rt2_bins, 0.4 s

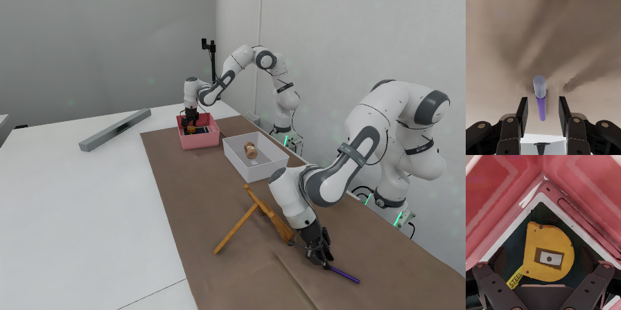R 621 -611 35, 9 -15 -98, -85 -52 0, 88. L 516 542 24, -32 53 -79, -87 -49 2, 37. Camera 1005 826 727, -38 -76 -53, -90 44 0

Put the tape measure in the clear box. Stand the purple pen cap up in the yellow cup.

0 128 128 128 128 128 128 0 128 128 128 128 127 128 146
